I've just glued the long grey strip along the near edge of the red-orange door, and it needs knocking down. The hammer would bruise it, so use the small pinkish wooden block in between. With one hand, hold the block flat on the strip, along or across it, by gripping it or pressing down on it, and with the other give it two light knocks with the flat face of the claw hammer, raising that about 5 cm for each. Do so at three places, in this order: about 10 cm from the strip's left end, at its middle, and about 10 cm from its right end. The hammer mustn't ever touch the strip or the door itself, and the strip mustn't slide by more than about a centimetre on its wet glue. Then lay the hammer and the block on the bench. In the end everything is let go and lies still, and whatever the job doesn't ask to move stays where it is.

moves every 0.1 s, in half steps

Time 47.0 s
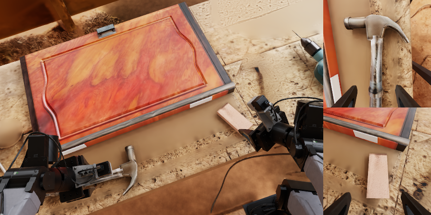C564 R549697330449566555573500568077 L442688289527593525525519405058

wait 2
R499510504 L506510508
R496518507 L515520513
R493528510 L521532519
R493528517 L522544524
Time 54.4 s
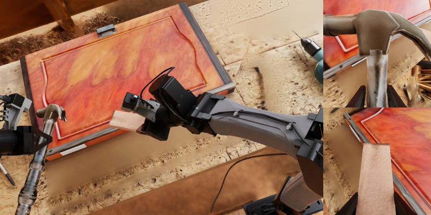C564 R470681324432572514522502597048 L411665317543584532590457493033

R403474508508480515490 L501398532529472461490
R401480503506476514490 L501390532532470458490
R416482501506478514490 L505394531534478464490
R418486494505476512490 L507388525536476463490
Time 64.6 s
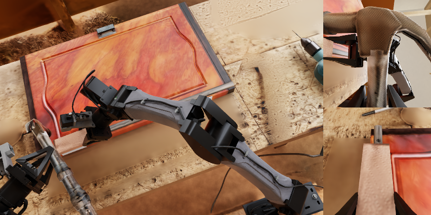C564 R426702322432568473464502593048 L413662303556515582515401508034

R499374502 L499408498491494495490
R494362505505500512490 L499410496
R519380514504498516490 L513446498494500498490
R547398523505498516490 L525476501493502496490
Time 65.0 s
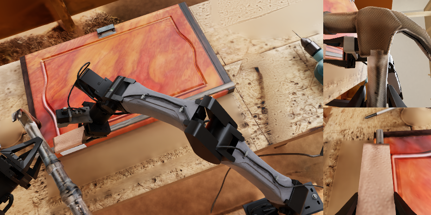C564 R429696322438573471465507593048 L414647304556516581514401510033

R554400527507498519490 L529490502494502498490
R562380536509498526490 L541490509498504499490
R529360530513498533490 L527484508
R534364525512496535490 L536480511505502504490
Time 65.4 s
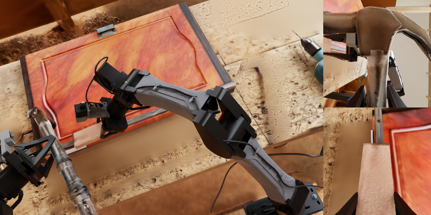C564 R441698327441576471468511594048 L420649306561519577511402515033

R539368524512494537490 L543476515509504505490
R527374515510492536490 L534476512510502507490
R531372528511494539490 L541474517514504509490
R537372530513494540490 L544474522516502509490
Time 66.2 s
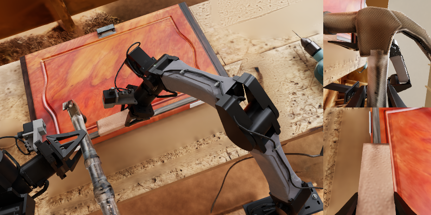C564 R460696335440575471468510594048 L438650310571521567513402516033

R557396518511492533490 L548482540517502505490
R538392520513494533490 L536478532518500503490
R540398521513494533490 L536472534522500505490
R545406518513492533490 L540470540526500504490
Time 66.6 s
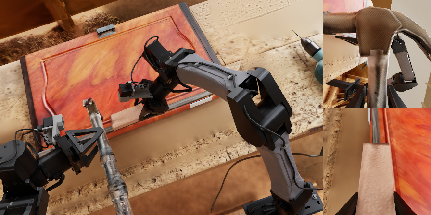C564 R470696339439574471468510594048 L447653313575524561515403519033

R548412515511492531490 L548470542526502504490
R543422517511494531490 L551476539527504502490
R529426515513494531490 L540474540529500501490
R515426505513492531490 L526466539531496501490
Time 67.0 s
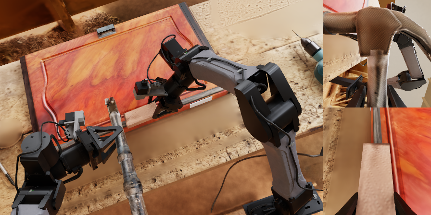C564 R480699342439573470467511594048 L457659317580526555517404520033

R499426504514492529490 L517468534532494499490
R489428503516494530490 L510470530532494499490
R484430504514496529490 L506472527530494499490
R484434505514498529490 L504476522528494498490
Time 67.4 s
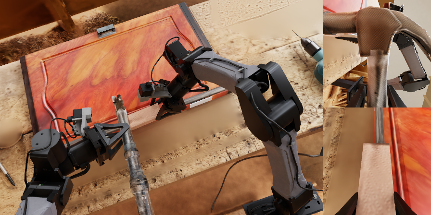C564 R482700341438572469465510593048 L461661319580525554518403518033

R485438508515498527490 L500478519525492499490
R484442510515498526490 L497482516525492499490
R484446510516498522490 L496488513523492499490
R485450508514498521490 L495492511521492498490
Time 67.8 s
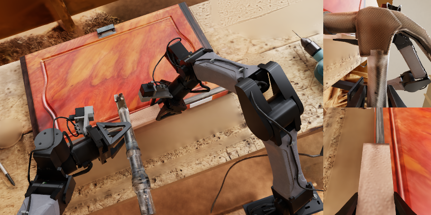C564 R482701341436570469465509593048 L461662320581524554518403516033

R485454508515498519490 L495496511521492498490
R485454508515500519490 L495488509521492498490
R484452510515500519490 L495480509521492498490
R486452510514500517490 L493474508521492498490
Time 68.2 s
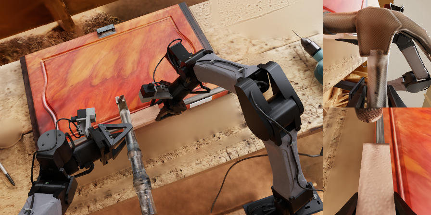C564 R481701341435569468464508593048 L462664320581524554518403516033

R488450511514500515490 L493474508521492498490
R488450511514500515490 L493474508521492500490
R488450511514500515490 L493476508521492500490
R489450509514500515490 L493474508521492500490
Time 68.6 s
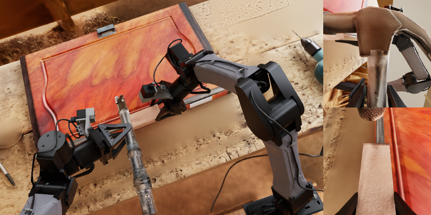C564 R481701341434569469464508593048 L461664320580523556518403515033

R489450509512500514490 L496472507519494500490
R488454511511500512490 L498468508519496500490
R489464509507500511490 L498468506517498499490
R492480506502500507490 L499472502515500498490
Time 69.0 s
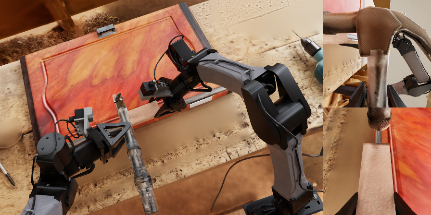C564 R481697342432568473464501593048 L461663321579521558518402511033

R493492502 L500480500509500499490
R494494500 L501486498
R496494501 L501492498
R496494501 L501496498
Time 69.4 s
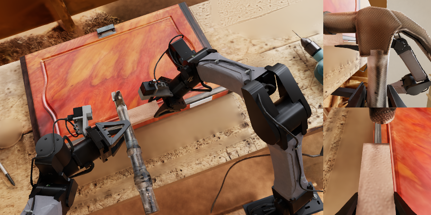C564 R480696342431567472464501593048 L461661321579518559517402508033

R496496501
R498496501
hold
hold
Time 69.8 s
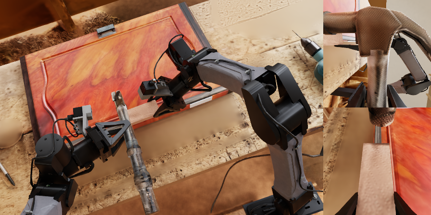C564 R480696342430566472463501593048 L461660321579518559517402507033

hold
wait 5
R500514500 L505512504
R500526500 L511522505
R500538500 L516534509
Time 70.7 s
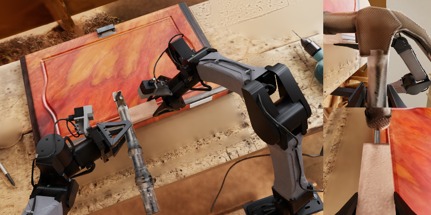C564 R480695343430566473464500593048 L462660320579518559517402507033

R502550499 L517542514
R504560495 L513546519
R507570492495500494490 L509542519
R509570490494500494490 L504528516
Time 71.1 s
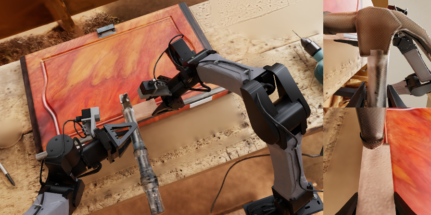C564 R479697344429565475464497593048 L465665321579519558517402508033

R510568488492500493490 L500516513
R510558488494500494490 L500542506
R512552489494500494490 L501574502
R512548489492500493490 L502590501
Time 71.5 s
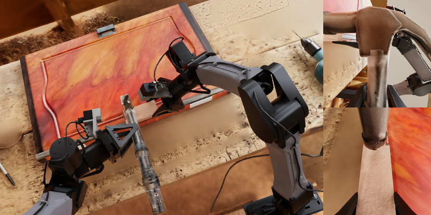C564 R479699344429565475464497593048 L465670321579518558517402508033

R512546489492500493490 L500598494
R512544489492500493490 L497586489
R512538489494500494490 L496586484506498500490
R509528490495500496490 L495580484
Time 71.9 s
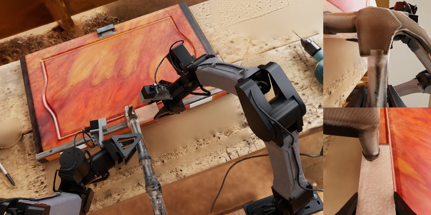C564 R480703343430566474464499593048 L466681319580516558517402503033

R506514494 L493532496
R507512492 L494498506487498502490
R507512492 L495470515483498501490
R507512492 L496464520485496502490
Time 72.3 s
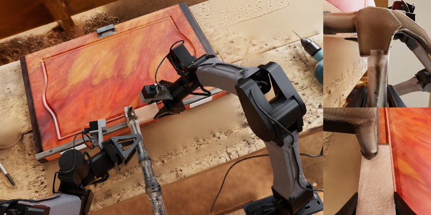C564 R480703343429565474464499593048 L465678319580516558517402504033

R507512492 L495446524491496501490
R507512492 L494436521491498501490
R507512492497498495490 L492428519491498501490
R506510494498498493490 L492444519491498501490
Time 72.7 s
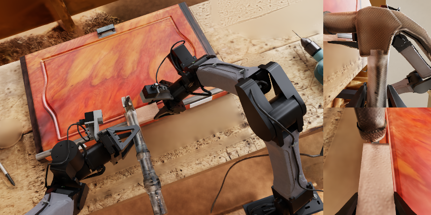C564 R480703343428565474464499593048 L466666321580516559517401503033

R506510495498500493490 L495466515491498501490
R506510495498500493490 L495488511489498501490
R507508498498500493490 L495508509489498503490
R507508498498500493490 L495510511493498502490
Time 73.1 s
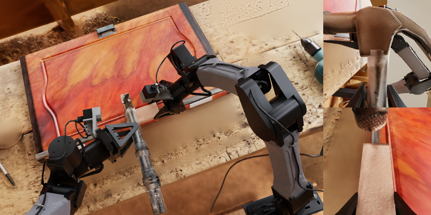C564 R480703343428565474464499593048 L466665321579518558517402507033

R507508498 L497530510
R507508498497500495490 L495554509
R507506498 L496584507
R504506499 L494584505
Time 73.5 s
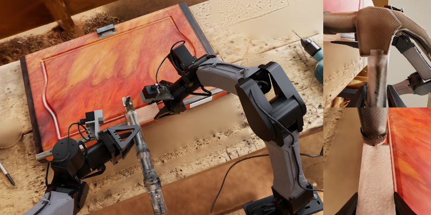C564 R480703343429565473464499593048 L466672321579519558518402509033

R504506499 L493584496
R504506499 L494570492507498498490
R502506501 L495572488513498498490
R502506499 L493570488
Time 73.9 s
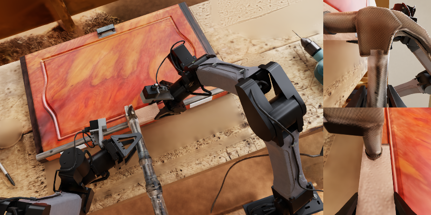C564 R480703343429565473464499593048 L465681320579515559517401503033

R502502501 L493532496
R502500501 L494498505487498502490
R502496501 L495470515482498503490
R500496500 L497464518485498502490
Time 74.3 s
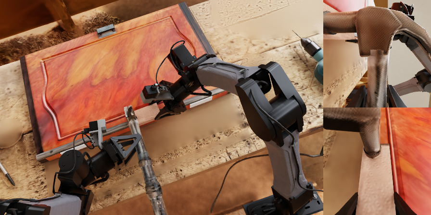C564 R480703343430566472464500593048 L465678319579516559517402503033

R500488500 L495444522491498501490
R499480502 L494438519491498501490
R499474502 L493430517489498501490
R499474504 L495444517491498501490
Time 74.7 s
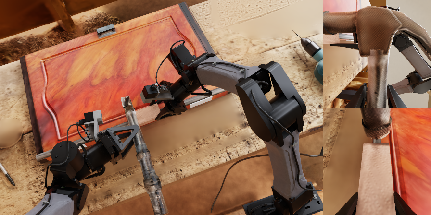C564 R481702342431566471464502593048 L465667321579515559517401503033

R496432505 L495422515491500501490
R494390506505500504490 L496404511489500501490
R499372510506502506490 L495402509491500501490
R499362516511502512490 L496406507
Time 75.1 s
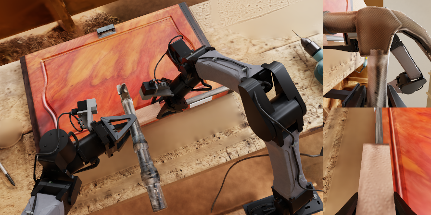C564 R483698342436570469465509593048 L466652322579515559517401504033

R526376523514504517490 L511444512493504502490
R550390534515506519490 L524480518489506503490
R561404540517506520490 L530498520487506502490
R565418541519506520490 L548502527491510501490
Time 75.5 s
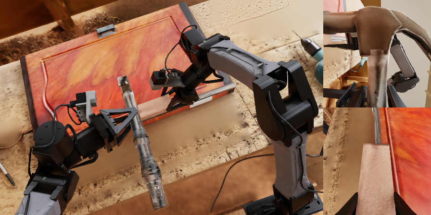C564 R490692345435570470469511594048 L468645322580516558517401504033

R563426534519502520490 L559502539493510502490
R564430530519502520490 L565500547493510502490
R570432530518502522490 L566496550496508501490
R573434529518504522490 L566492552498508499490
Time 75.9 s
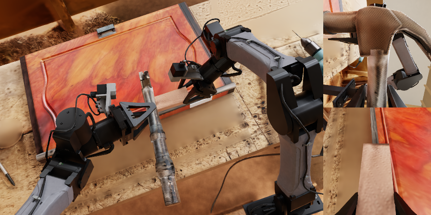C564 R505691351434571474473510596048 L480646326585518549518402506033

R571434528518504522490 L568492552500508500490
R569436527519502520490 L570494553500508500490
R567438527519502520490 L572496551500508500490
R566440529519502520490 L573496550500510500490
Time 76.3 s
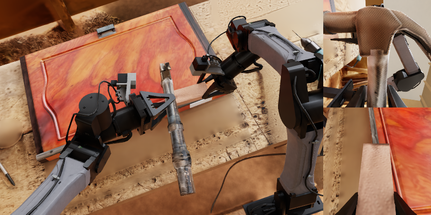C564 R520691355433570477477510597048 L491646332588519544518402505033

R565446535519504519490 L575502550500510500490
R565454541519504519490 L576508551500510500490
R548462536517504518490 L564510545500508500490
R537480530514502515490 L558518543498508499490
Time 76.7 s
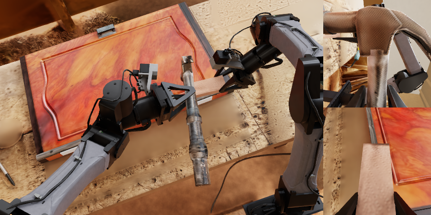C564 R531689358431570481480506598048 L502647337591519538519402504033

R524490524512502514490 L548520540500506500490
R516490524512502514490 L541516538
R509492526513502512490 L535520530502504499490
R502494521513502512490 L530516526
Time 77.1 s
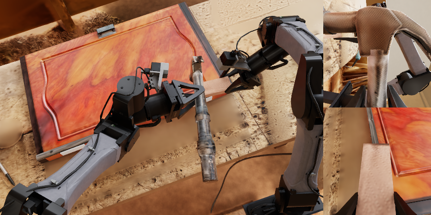C564 R536692359430569481480507598048 L508652340591520535520402506033

R496494520513502512490 L525514527505504497490
R494492519513502512490 L521504527507502496490
R494496521514502510490 L517496526510502495490
R494500521514504510490 L514492521510502495490
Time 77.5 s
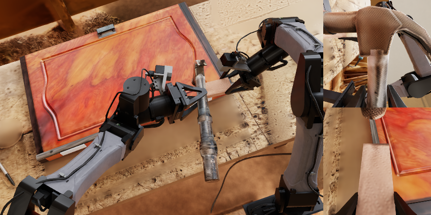C564 R536694359430568480479507598048 L510657341591523533521403509033

R494504521514504510490 L514492521512502493490
R493504523515504511490 L515496519510502495490
R494502525515504511490 L515500519510502495490
R494496527517504512490 L513500519510502495490
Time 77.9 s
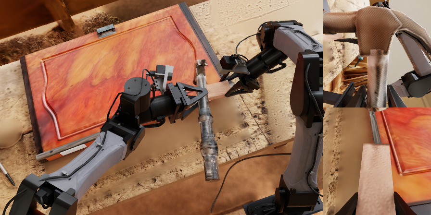C564 R536696358430568479479508597048 L511657341592522533521402507033

R494492527517504512490 L511496518507502496490
R494488527517504512490 L510494516507502496490
R494486525515504511490 L510494516507502496490
R494486525515504511490 L510494516507502496490
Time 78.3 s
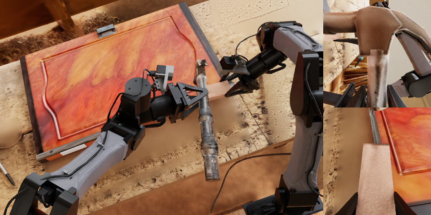C564 R536697359430568479479508597048 L511658342592522533520402507033

R494486525515504511490 L510494516507502496490
R493486523514504510490 L509492513507502496490
R491484516512504510490 L506488508507502496490
R490484512508502509490 L503486503505502497490
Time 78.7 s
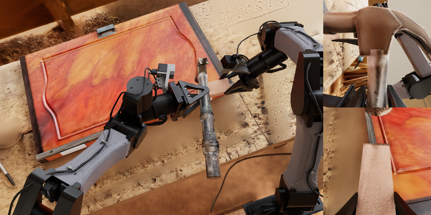C564 R536697361428567483480503598048 L512658344592520534519402505033

R494486506505502506490 L502488501
R496484505 L500494500
R499486504
R499488502 L499506498
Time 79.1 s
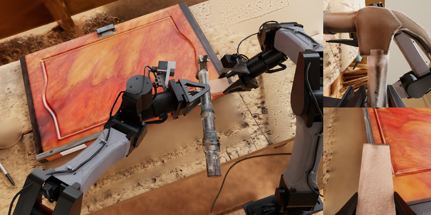C564 R535697361426565484480502598048 L512656344592518534518402503033

R501490502 L499506498
R501490502 L499506498
R501490502 L498506499
R501490502 L498506499
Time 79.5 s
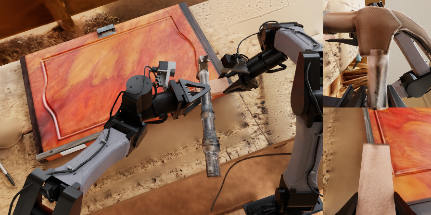C564 R535697361426565484480501598048 L512656344593518533518402503033

R501492502 L498506499
R502494501 L498506499
L498506499
L498506499
